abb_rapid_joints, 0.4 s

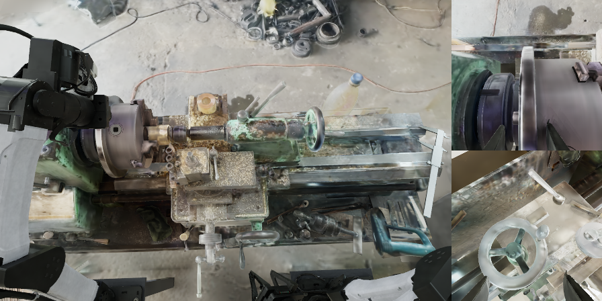R joints 119 71 27 -45 55 -45, 47 -111 1003, 71 41 -58, 2 81 59, 65. L joints -10 105 125 -85 -5 -7, 397 255 1228, 44 2 -90, -2 -100 -3, 35. Camera 70 -24 1766, 39 -1 -92, -4 -100 -1
T_ROB_R: MoveAbsJ [119.1,70.8,26.5,-45.4,55.1,-44.7], vmax, fine, tool0;
T_ROB_R: g_MoveTo 64.6;
T_ROB_L: MoveAbsJ [-9.9,105.1,125.3,-85.1,-4.7,-7.3], vmax, fine, tool0;
T_ROB_L: g_MoveTo 35.1;

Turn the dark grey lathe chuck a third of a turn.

T_ROB_R: MoveAbsJ [119.5,70.1,26.4,-44.9,56.7,-44.8], vmax, fine, tool0;
T_ROB_R: g_MoveTo 63.6;
T_ROB_L: MoveAbsJ [-10.0,104.8,125.6,-85.5,-4.2,-8.4], vmax, fine, tool0;
T_ROB_L: g_MoveTo 36.1;
